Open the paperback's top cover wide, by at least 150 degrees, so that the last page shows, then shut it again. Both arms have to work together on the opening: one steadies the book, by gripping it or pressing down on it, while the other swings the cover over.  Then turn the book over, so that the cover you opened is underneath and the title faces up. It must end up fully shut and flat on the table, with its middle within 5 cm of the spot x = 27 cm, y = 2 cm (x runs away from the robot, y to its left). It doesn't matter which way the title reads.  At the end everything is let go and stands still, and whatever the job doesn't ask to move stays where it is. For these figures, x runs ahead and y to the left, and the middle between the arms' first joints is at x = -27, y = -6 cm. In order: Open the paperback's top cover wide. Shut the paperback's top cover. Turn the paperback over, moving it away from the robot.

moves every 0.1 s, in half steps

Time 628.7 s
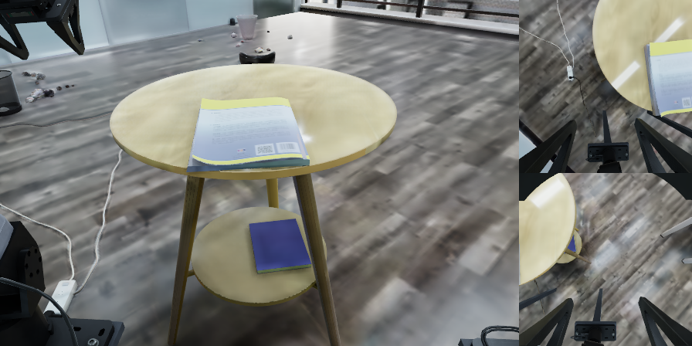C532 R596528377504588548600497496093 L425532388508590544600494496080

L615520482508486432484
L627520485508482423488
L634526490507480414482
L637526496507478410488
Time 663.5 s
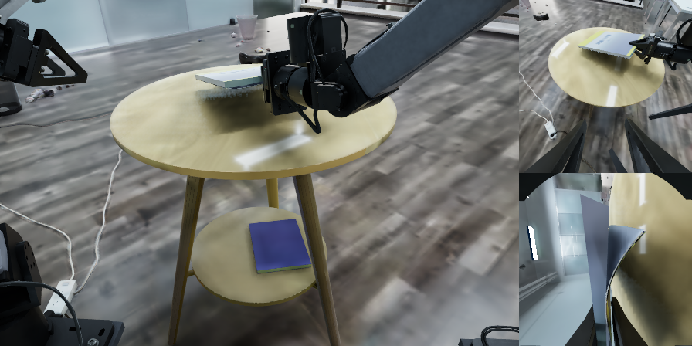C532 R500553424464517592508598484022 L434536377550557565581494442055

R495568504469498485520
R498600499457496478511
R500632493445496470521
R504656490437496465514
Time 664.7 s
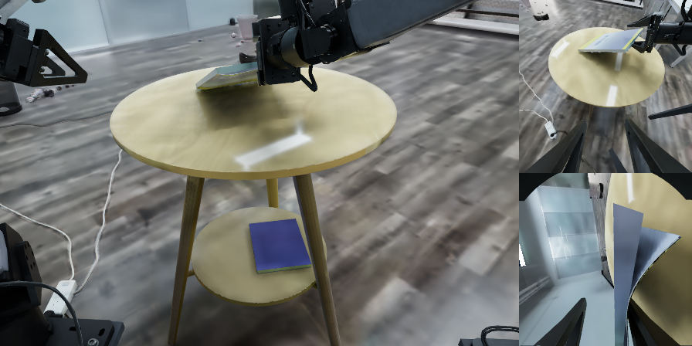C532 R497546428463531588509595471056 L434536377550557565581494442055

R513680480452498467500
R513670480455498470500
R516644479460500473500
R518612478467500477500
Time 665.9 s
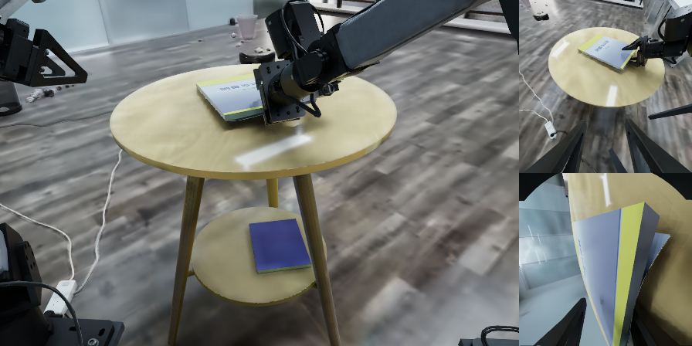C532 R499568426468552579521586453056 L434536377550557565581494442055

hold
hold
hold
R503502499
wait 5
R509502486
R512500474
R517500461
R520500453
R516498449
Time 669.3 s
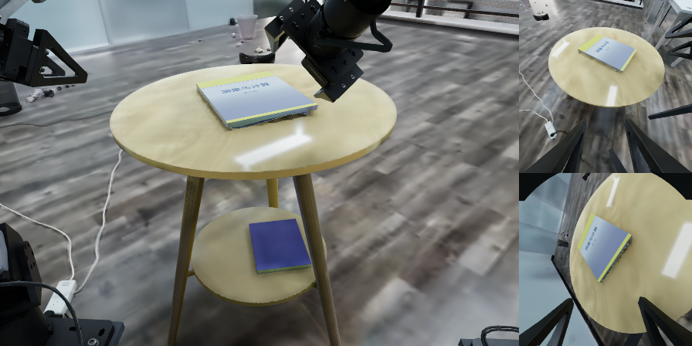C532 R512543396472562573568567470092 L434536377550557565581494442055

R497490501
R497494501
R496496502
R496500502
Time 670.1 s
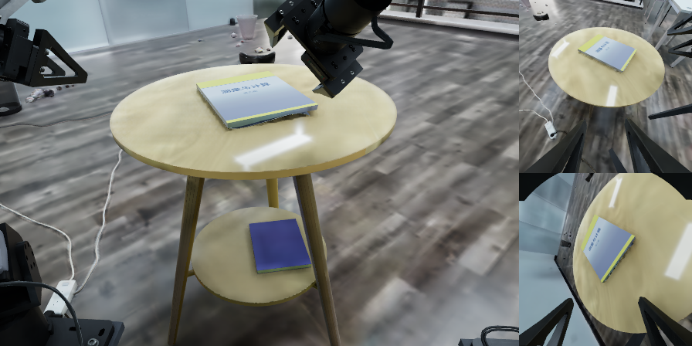C532 R512541396471560575567568472092 L434536377550557565581494442055

R500506500
R500506500
R500506500
R500506500
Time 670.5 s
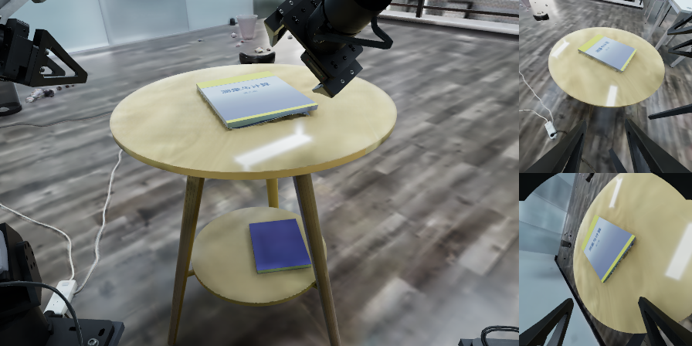C532 R512541396471560575567568472092 L434536377550557565581494442055

R501506498
R500506500
R500506500
R501506498
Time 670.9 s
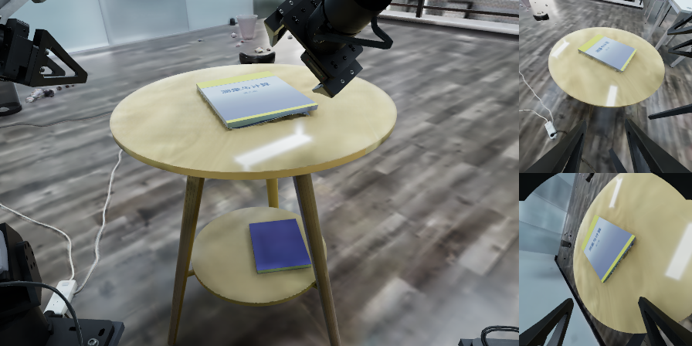C532 R512541396471560575567568472092 L434536377550557565581494442055

R501506498
R501506498
R501506498
R500506500
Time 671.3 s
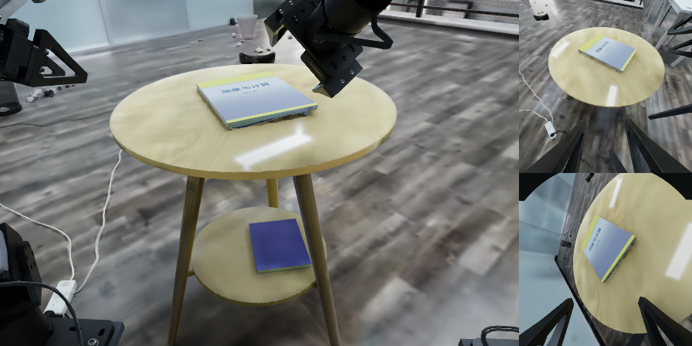C532 R512541396471560575567568472092 L434536377550557565581494442055

R500506500
done
